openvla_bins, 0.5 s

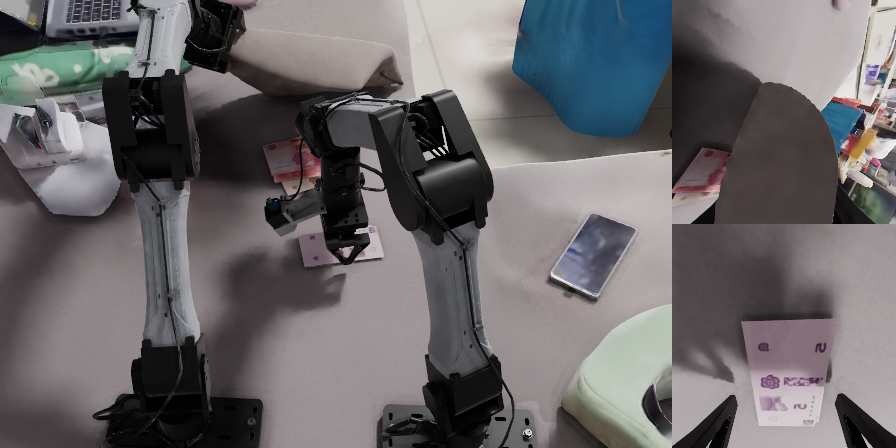R 9 21 1088, 2 66 75, -16 -74 65, 87. L -172 -301 1157, 37 3 93, 30 -95 -9, 60. Camera 871, 0 -65 -76

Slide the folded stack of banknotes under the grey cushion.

128 133 134 129 126 128 220 128 128 128 128 128 128 96
